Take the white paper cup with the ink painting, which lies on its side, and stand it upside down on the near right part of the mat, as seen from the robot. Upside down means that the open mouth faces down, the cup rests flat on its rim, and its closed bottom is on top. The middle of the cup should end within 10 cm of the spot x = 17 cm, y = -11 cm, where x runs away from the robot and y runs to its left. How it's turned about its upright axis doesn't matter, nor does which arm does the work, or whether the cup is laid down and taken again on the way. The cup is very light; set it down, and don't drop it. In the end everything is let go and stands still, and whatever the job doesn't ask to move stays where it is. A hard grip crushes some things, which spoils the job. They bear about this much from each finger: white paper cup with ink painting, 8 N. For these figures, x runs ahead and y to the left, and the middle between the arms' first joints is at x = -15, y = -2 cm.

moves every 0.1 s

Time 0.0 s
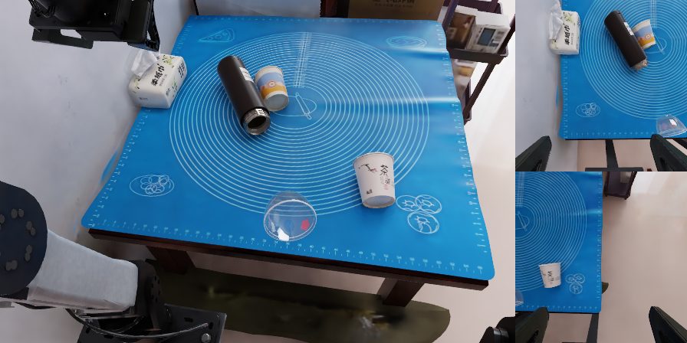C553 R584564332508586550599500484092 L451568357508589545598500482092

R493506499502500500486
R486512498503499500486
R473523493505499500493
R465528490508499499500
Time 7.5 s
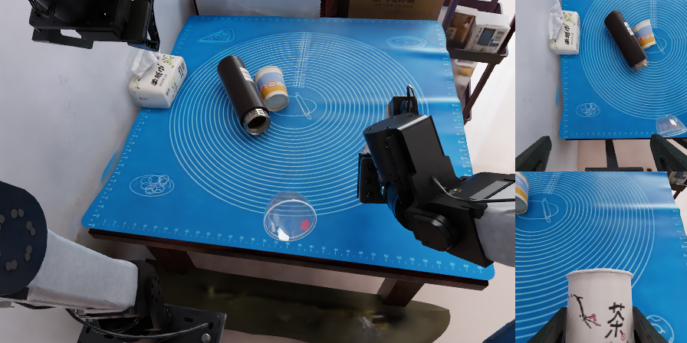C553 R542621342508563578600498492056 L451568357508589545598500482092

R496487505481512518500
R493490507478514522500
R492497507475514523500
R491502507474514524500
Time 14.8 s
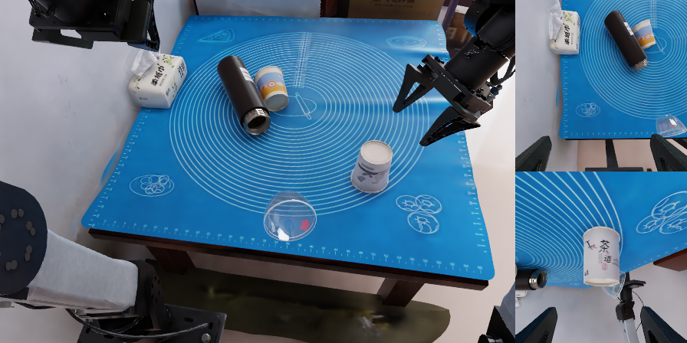C553 R552612353441579481532500405077 L451568357508589545598500482092

hold
hold
hold
hold
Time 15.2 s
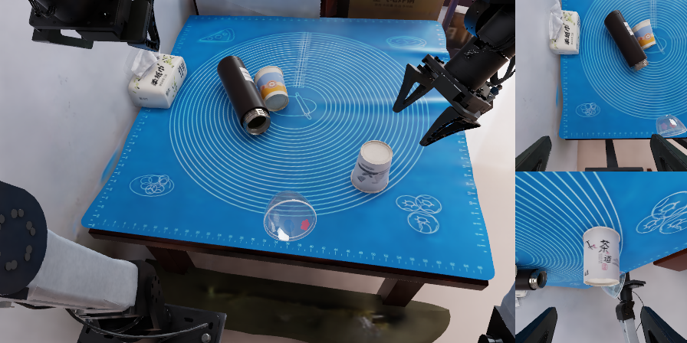C553 R552612353441579481532500405077 L451568357508589545598500482092

done
